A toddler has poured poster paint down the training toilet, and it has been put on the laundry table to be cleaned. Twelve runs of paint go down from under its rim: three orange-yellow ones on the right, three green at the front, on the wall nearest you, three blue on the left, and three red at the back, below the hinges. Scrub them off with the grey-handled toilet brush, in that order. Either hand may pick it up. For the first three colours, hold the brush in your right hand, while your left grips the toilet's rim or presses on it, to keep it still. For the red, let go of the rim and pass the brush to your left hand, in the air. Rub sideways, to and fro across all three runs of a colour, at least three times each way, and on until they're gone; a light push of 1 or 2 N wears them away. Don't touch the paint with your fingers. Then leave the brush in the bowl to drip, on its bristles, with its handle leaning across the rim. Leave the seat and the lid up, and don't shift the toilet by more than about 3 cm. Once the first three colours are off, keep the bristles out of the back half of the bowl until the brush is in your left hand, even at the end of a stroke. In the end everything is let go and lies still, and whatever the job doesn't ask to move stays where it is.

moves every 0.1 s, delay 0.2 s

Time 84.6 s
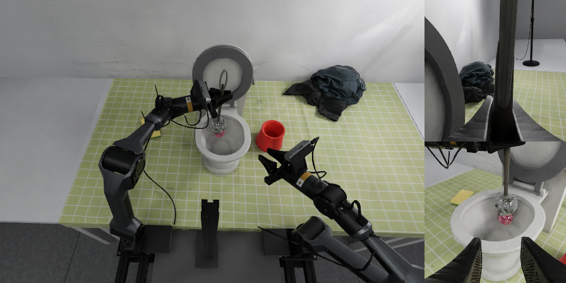C558 R542663343441531575579500562033 L522652395596500528528509404009

L529505490501497502493
L527502484
L510502496
L493501509
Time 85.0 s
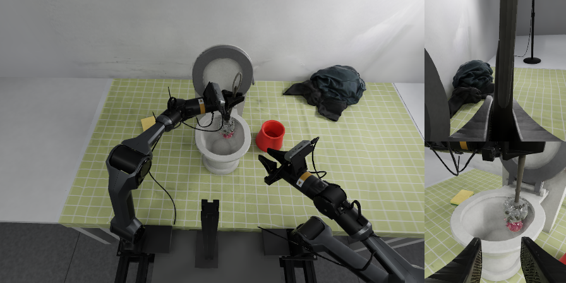C558 R542663343441531575579500562033 L532654393596501529529511405009

L477500513
L468500512
L465502503
L463503495
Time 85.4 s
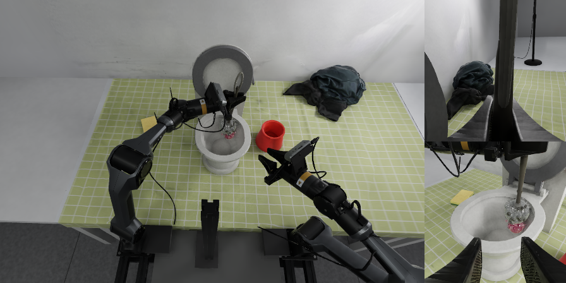C558 R542663343441531575579500562033 L529653395595500530530509405009

L467503488501500503493
L473502484502500503493
L492502496502500503493
L507503509502500503493
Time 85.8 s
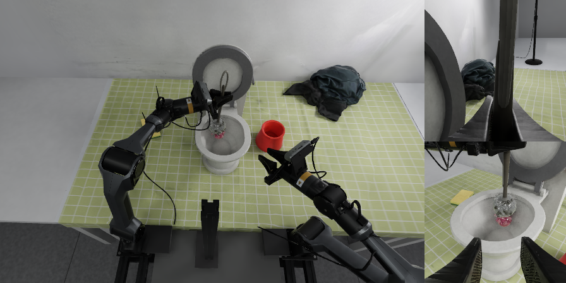C558 R542663343441531575579500562033 L518653394595500530530508405009

L521503513
L529505512501499503493
L531507503501498503493
L532507496500498503493
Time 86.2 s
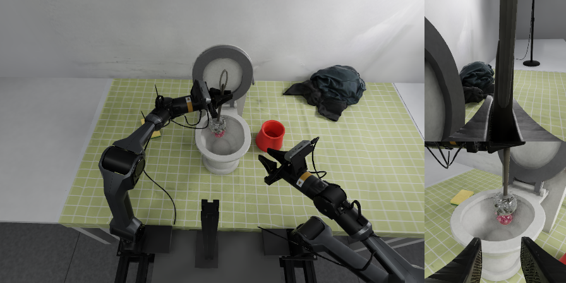C558 R542663343441531575579500562033 L522652395596499528528509404009

L529505489501498502493
L527502484
L510501496
L493502509
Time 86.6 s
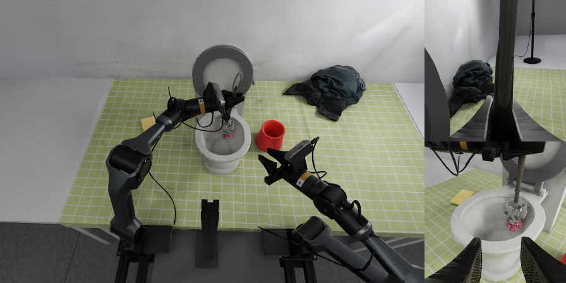C558 R542663343441531575579500562033 L532654393596501529529511405009

L477501513
L468501513
L464503504
L463504495
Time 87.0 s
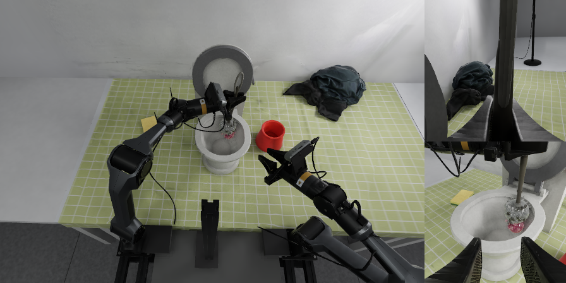C558 R542663343441531575579500562033 L529653395596500530529510405009

L467504489501499503493
L473502485502500503493
L495502495502500503493
L514502505502500503493
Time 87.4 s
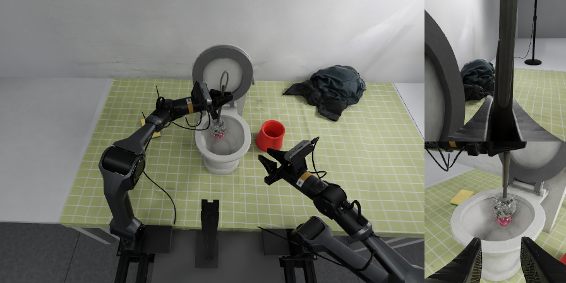C558 R542663343441531575579500562033 L519653394595500530530508405009

L516503508501499503493
L510505506501499503493
L504506503500499503493
L502505501
